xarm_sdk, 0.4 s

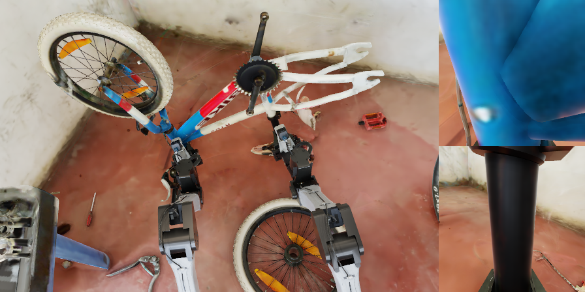R 649 1 147, 92 38 -2, 38 -91 16, 26. L 615 352 107, 94 33 -11, 34 -93 14, 38. Camera -8 1 1117, 52 18 -84, 10 -98 -15
right.set_servo_cartesian([649.5, 0.9, 147.4, 97.3, -80.5, 105.2])
right.set_gripper_position(242)
left.set_servo_cartesian([615.5, 352.0, 107.1, 127.8, -79.8, 71.8])
left.set_gripper_position(349)

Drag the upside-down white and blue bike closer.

right.set_servo_cartesian([639.6, -16.8, 172.9, 83.5, -80.9, 116.4])
right.set_gripper_position(0)
left.set_servo_cartesian([605.9, 340.2, 138.3, 115.9, -82.4, 82.0])
left.set_gripper_position(0)
